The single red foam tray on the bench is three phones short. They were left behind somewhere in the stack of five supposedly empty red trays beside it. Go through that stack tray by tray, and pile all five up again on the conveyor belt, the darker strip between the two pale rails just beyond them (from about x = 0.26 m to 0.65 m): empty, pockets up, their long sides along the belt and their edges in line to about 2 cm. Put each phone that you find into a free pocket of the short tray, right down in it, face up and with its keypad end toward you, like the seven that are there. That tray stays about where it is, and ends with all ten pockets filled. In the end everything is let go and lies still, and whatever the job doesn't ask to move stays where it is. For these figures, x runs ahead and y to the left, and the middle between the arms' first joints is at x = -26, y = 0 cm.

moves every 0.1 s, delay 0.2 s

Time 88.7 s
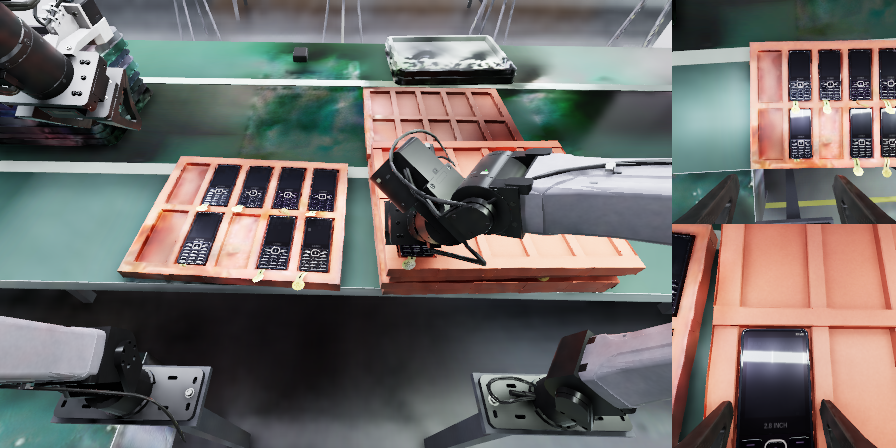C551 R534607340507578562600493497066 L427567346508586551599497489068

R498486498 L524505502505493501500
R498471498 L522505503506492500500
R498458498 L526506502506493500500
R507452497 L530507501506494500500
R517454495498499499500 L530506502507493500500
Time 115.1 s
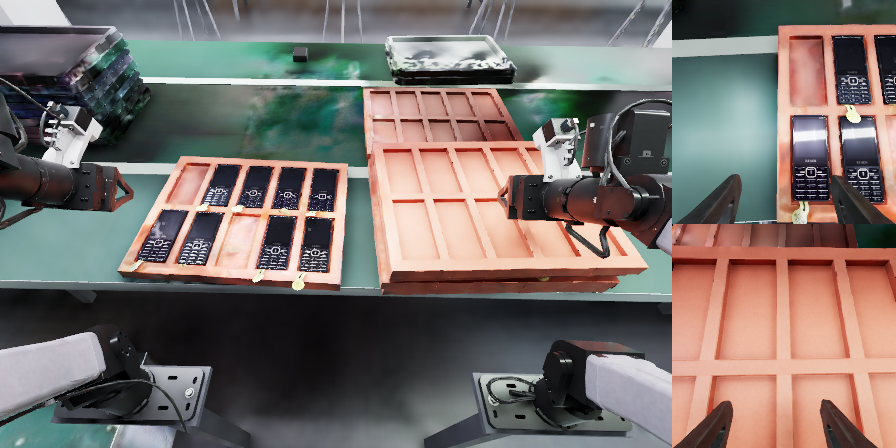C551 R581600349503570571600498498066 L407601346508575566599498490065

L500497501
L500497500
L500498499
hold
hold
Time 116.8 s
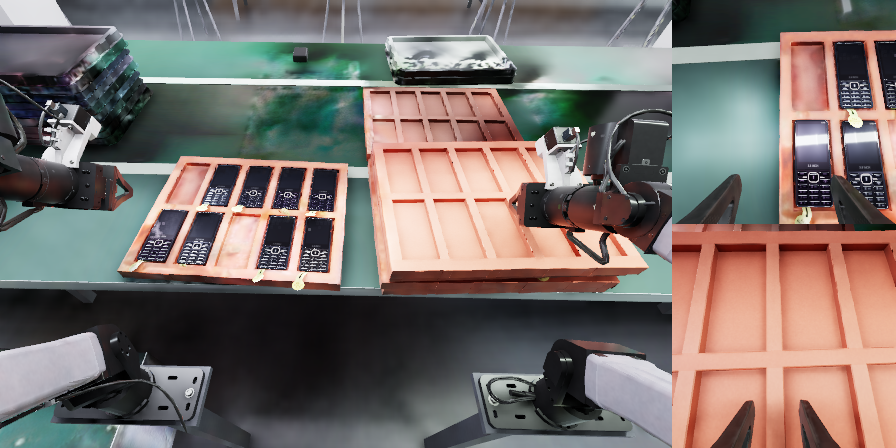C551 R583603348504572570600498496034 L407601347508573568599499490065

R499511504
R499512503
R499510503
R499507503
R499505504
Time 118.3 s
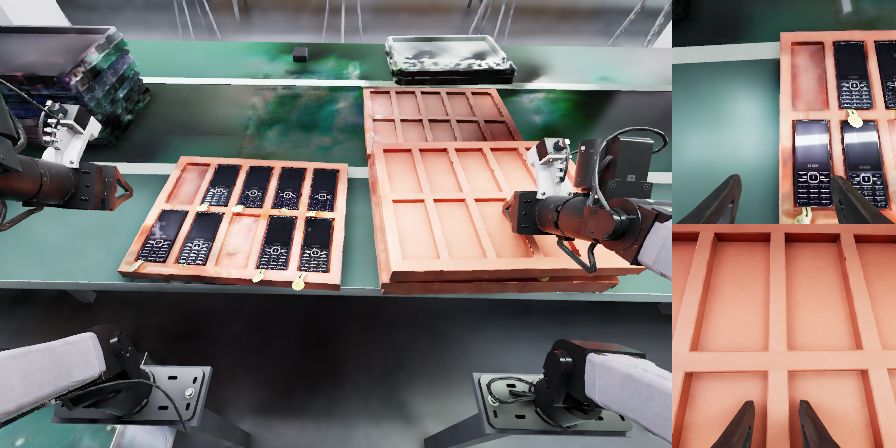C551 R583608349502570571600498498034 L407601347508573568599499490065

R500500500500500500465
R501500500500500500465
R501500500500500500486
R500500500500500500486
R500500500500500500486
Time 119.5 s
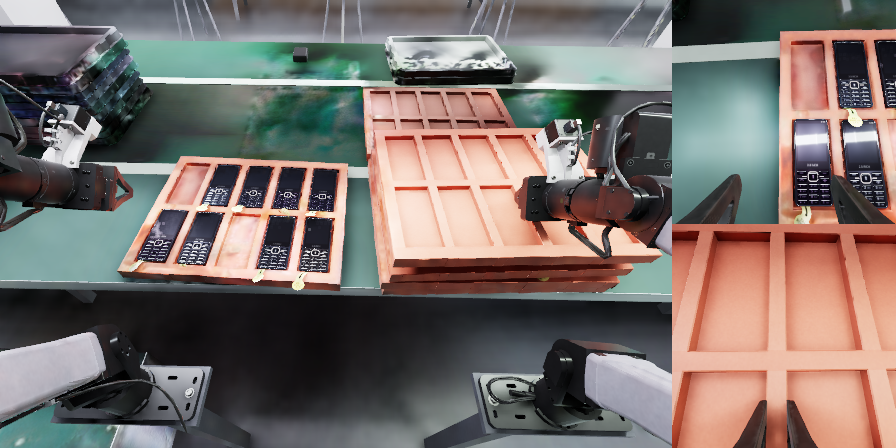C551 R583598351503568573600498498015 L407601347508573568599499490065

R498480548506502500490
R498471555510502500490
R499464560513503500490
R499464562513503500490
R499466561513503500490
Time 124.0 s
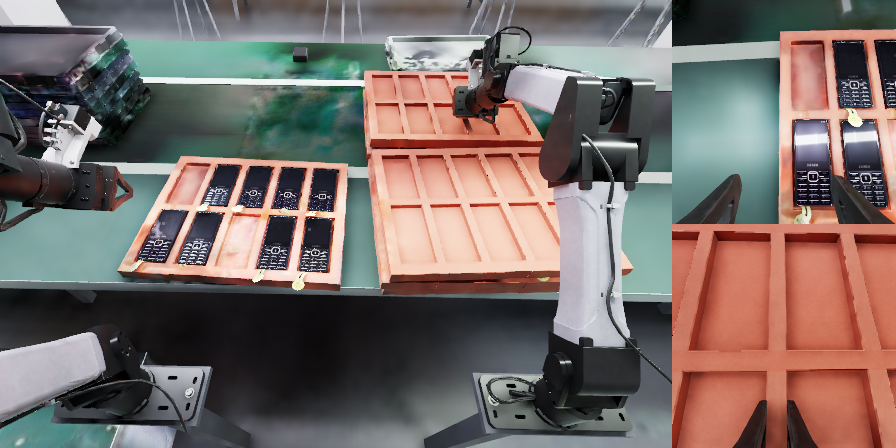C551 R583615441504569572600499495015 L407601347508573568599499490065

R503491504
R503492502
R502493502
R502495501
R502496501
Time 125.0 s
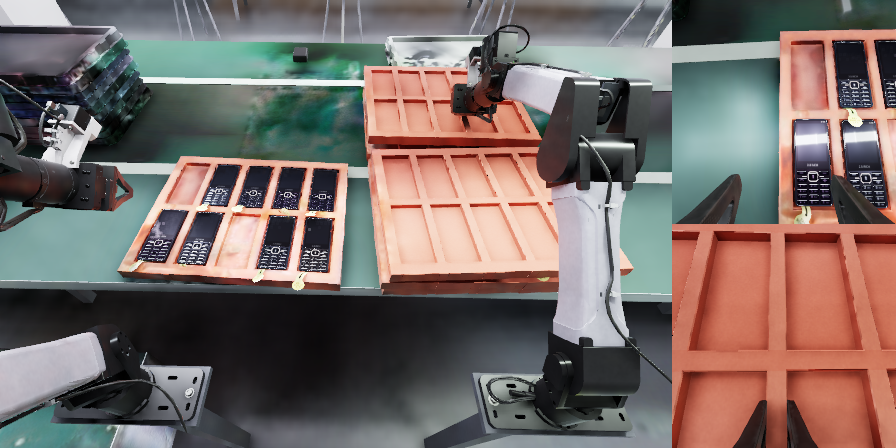C551 R582613442505567574600499494015 L407601347508573568599499490065

R500510498
R500514498498500499490
R500518497
R500521496496500500490
R501525496495500500490
R501528495494500500490
R500530494494500500490
R499525495495500500490
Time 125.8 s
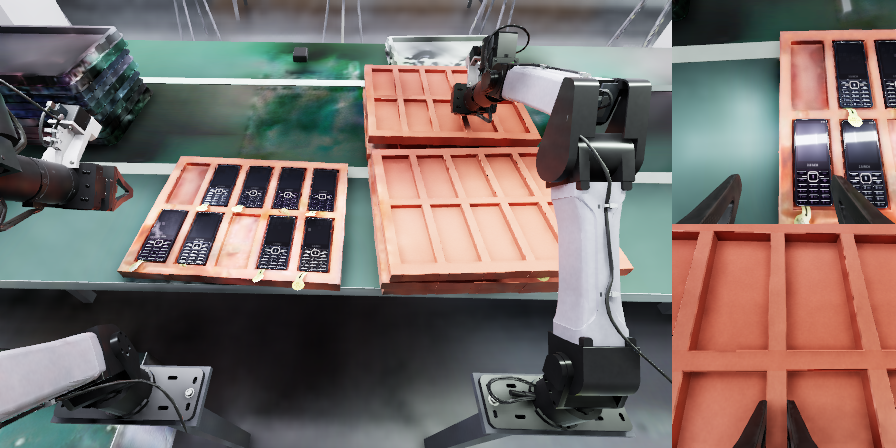C551 R582614443505567574600499494015 L407601347508573568599499490065

R500520495496500500490
R500518495496500500490
R500518495496500500490
R500518495496500500490
R500518495496500500490
R500517495497500500490
R500514495
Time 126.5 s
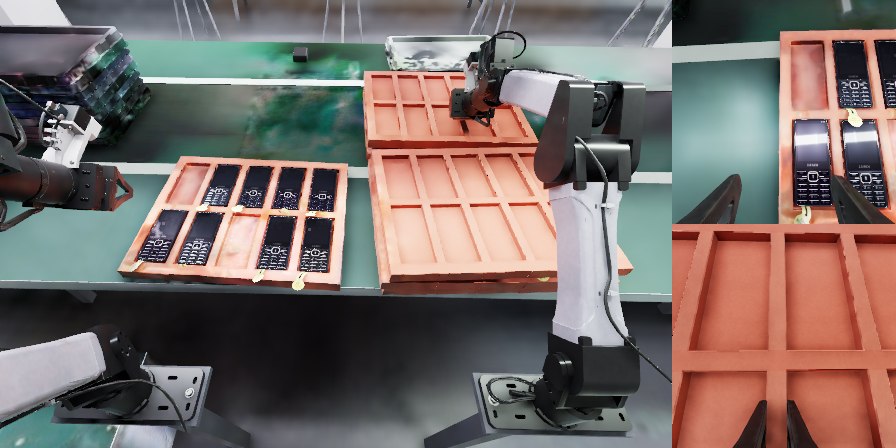C551 R582617443505568573600498494015 L407601347508573568599499490065

R500510496
R500504498
hold
hold
R499501500500500500530
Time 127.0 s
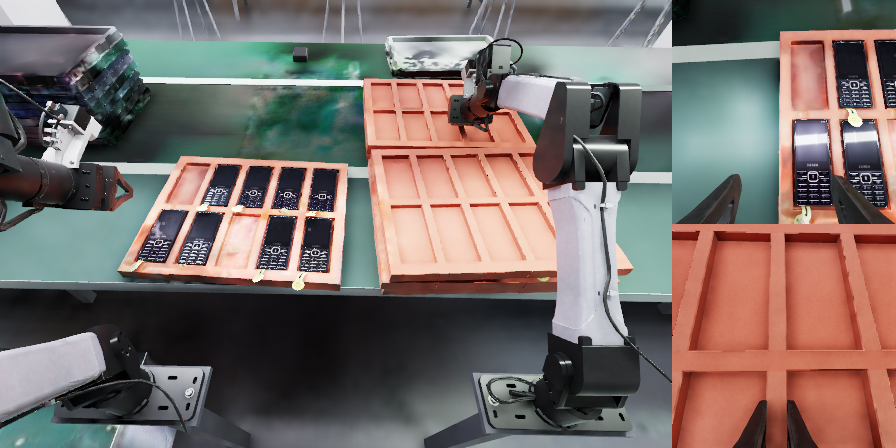C551 R582621441505570571600498494015 L407601347508573568599499490065

R499501500500500500530
R500501499499500500525
R500504496
R500505495496500500500
R500505495497500500500
R500505495497500500500
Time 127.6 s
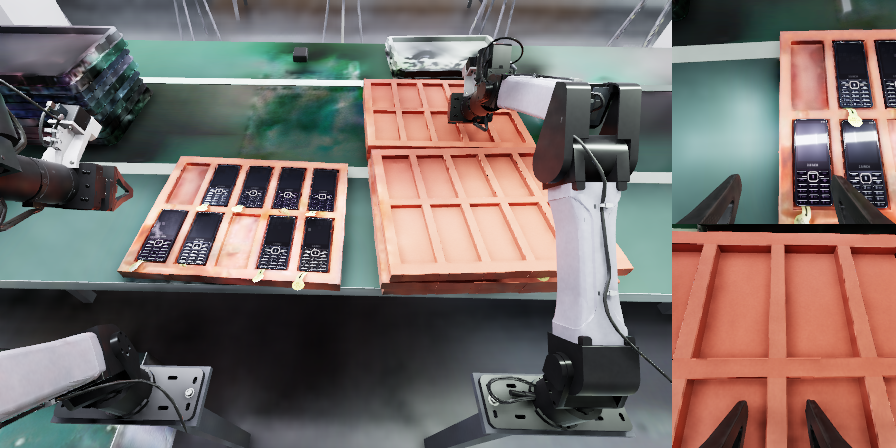C551 R582619443506568573600498494044 L407601347508573568599499490065

R500482490499500500500
R500458484501500500500
R500436477503500500500
R500411473507499500500
R500418482509500500500
R500436476507499500500
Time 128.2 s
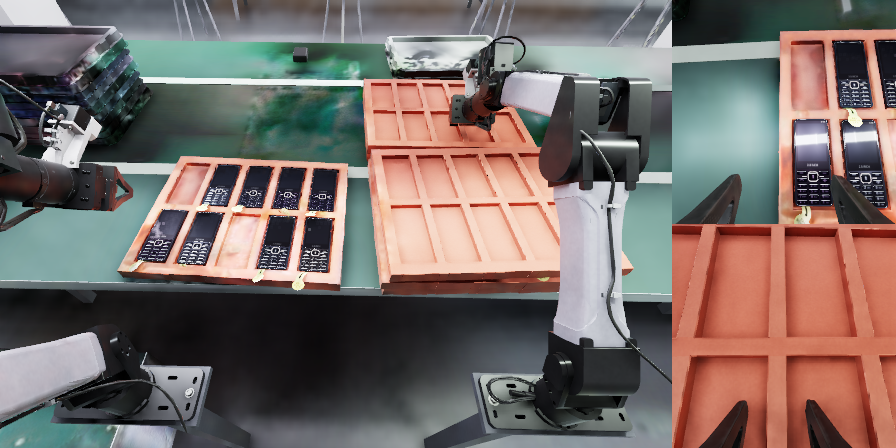C551 R582617438505571570600498494044 L407601347508573568599499490065

R500461467504499499500
R501480466
R500477466503498499500
R501469468506498499500
R501466473508498499500
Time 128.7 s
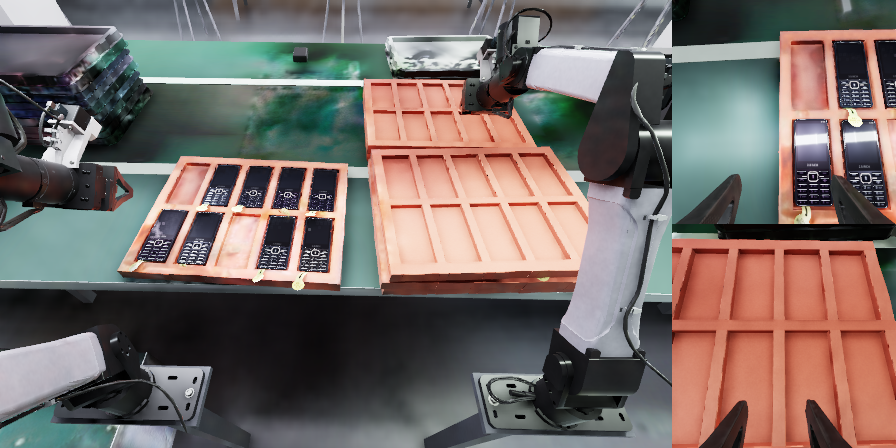C551 R582604426505571570600498494044 L407601347508573568599499490065

R502464473509498500500
R502466471509498499500
R503471468508498499500
R503471466508497499500
R503471466508497499500
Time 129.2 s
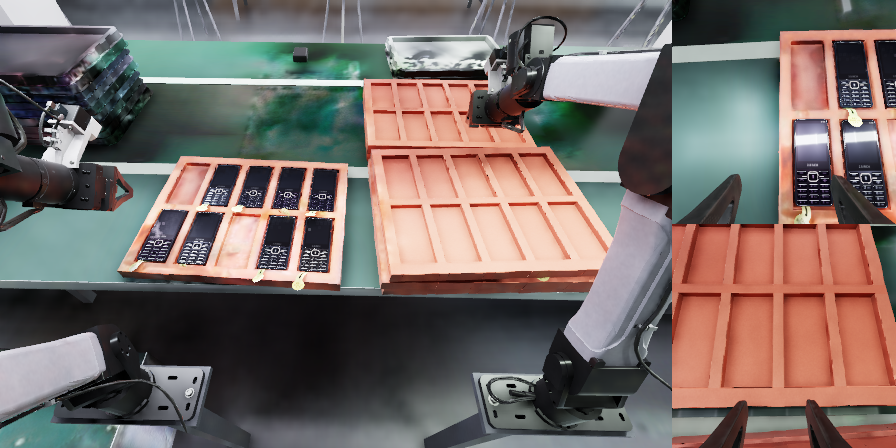C551 R582603411505573569600498494044 L407601347508573568599499490065

R503473462508497499500
R501474475508497499500
R500475475508496499500
R500477472507496499500
R501481461506495499500
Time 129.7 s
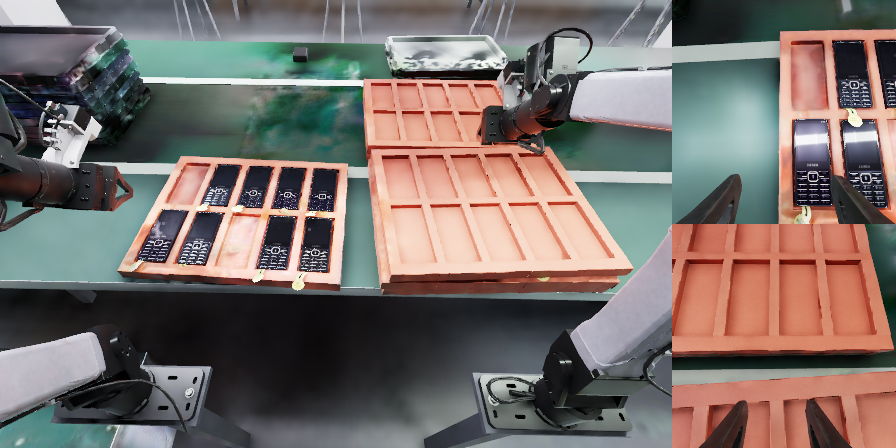C551 R583601395505573569600498494044 L407601347508573568599499490065

R501479471506496499500
R500480471506496499500
R499484467504496499500
R500490457503495499500
R500488466503496499500
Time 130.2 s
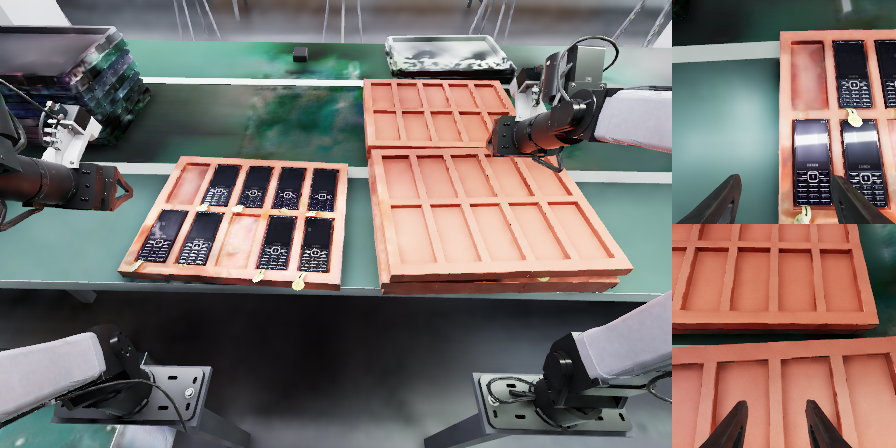C551 R583599383505571570600498495044 L407601347508573568599499490065

R500493466503496499500
R498500464502495499500
R498505457501495500500
R498501466501496500500
R497501474502496499500
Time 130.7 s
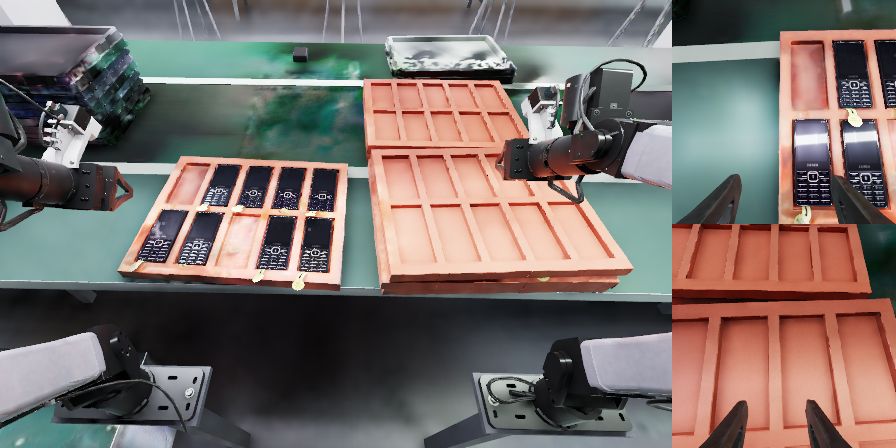C551 R584600368504571570600498496044 L407601347508573568599499490065

R497504479502496499500
R497508479502496499500
R498504482503496499500
R498499487504496499500
R498496491505497499500
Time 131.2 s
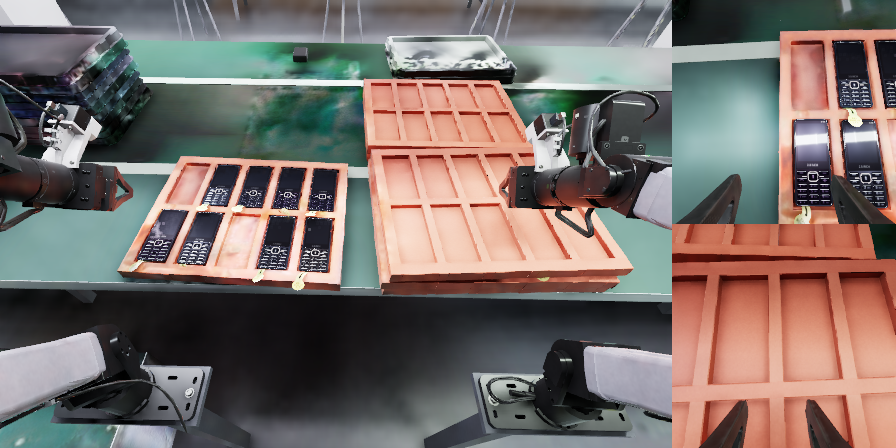C551 R584604357503573568600499497044 L407601347508573568599499490065

R498496493504497499500
R498497493504497499500
R498496494505497499500
R499497493505497499500
R499494496505497499500
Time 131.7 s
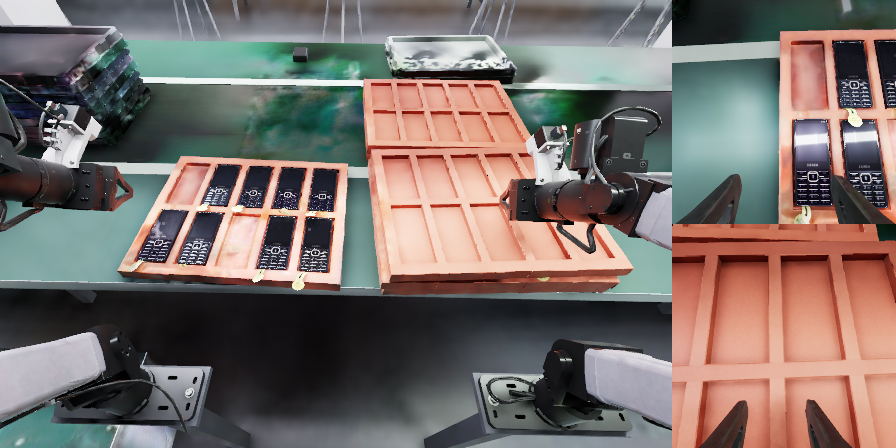C551 R583607353503573568600499497044 L407601347508573568599499490065

R499492500505497499500
R498490502505496499500
R498491502505496499500
R498491502505496499500
R498491502505497499500
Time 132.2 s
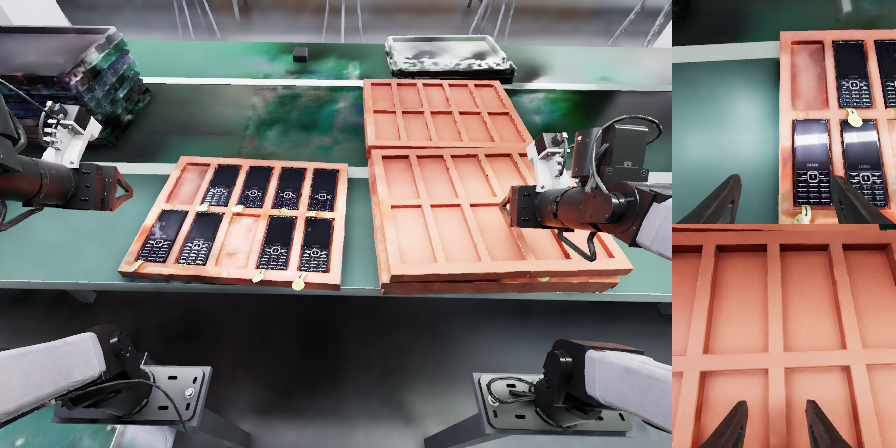C551 R584608351503573568600499497044 L407601347508573568599499490065

R498492502505497499500
R499494502503498500500
R499497502
hold
hold
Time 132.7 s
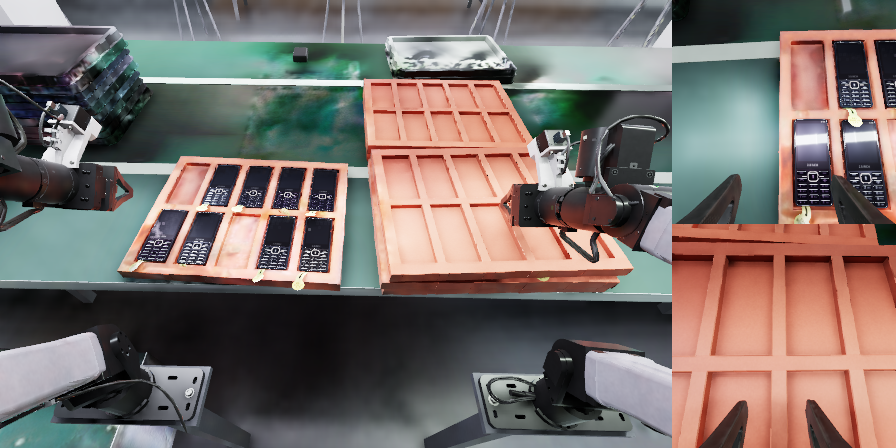C551 R583606351502571571600498499044 L407601347508573568599499490065

hold
hold
hold
R500507500500500500489
R500512501500500500489
R500516500500500500493
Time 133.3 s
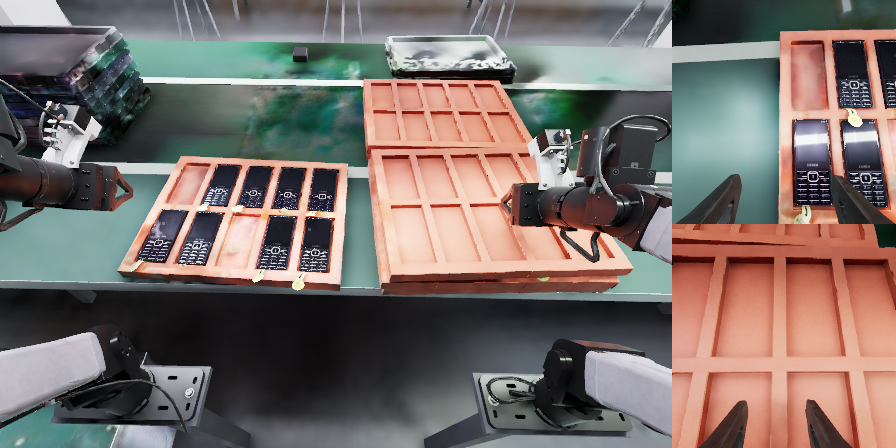C551 R583606351501570571600498500042 L407601347508573568599499490065

R501517500
R501515501
R501514502
R501513502
R501513501
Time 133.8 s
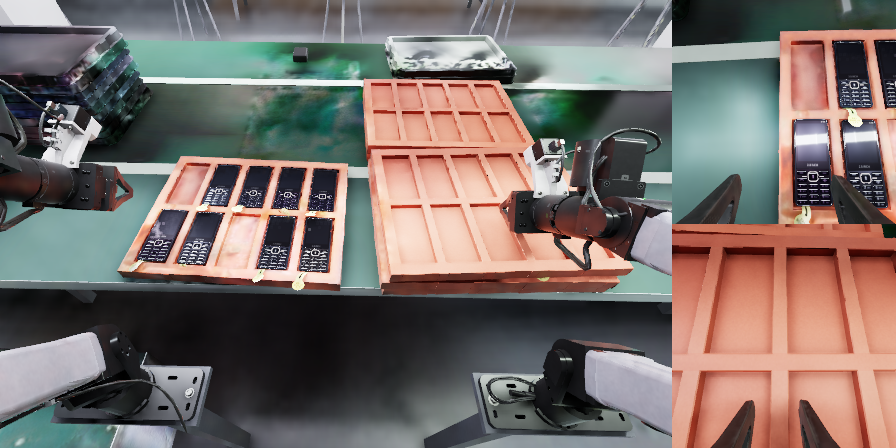C551 R583610351501570572600498500034 L407601347508573568599499490065

R501512501
R501510500
R501508500
R501506499
R501506499
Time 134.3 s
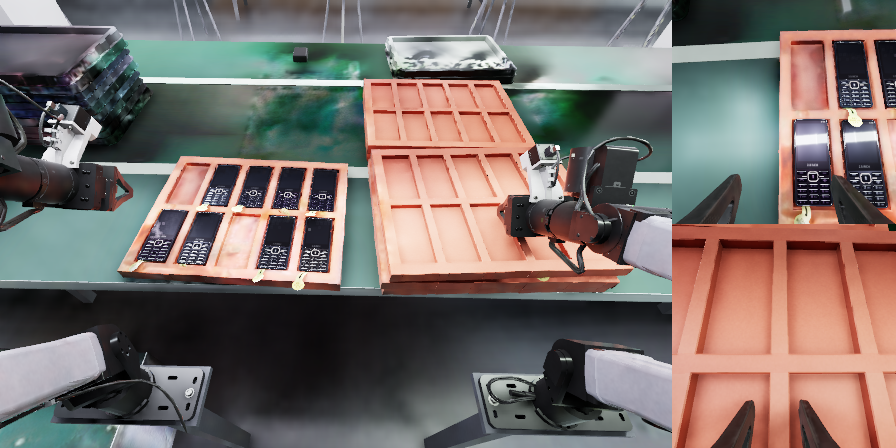C551 R583612352501569572600498500034 L407601347508573568599499490065

R501507498
R501507498
R501506498
R500504499
R500502499
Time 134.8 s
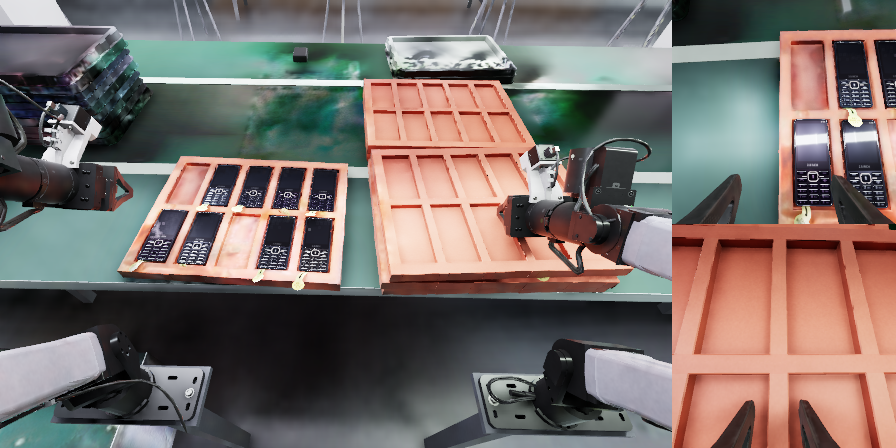C551 R583613352501570572600498500034 L407601347508573568599499490065

hold
hold
hold
hold
R500500500500500500466
R500500500500500500466
